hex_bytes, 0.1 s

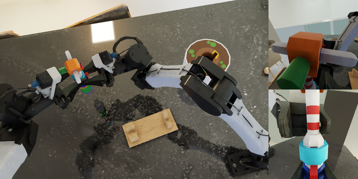R -215 616 299, -88 -21 -43, -38 -21 90, 30. L -201 554 280, 80 4 60, 58 20 -79, 40. Camera 844, -8 92 38, 100 8 0

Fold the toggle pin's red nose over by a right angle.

800800800800800800FFF800800800800800800902
